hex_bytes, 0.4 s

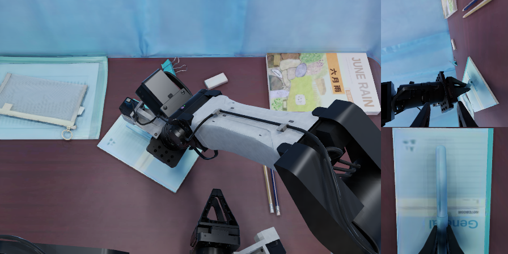R -83 670 282, -34 92 19, 51 1 86, 12. L 19 592 144, 6 17 98, -19 97 -16, 36. Camera 706, -4 90 43, 100 4 0

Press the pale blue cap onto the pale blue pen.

8028047FF7F88057FFFFF80080080080080080B9FB
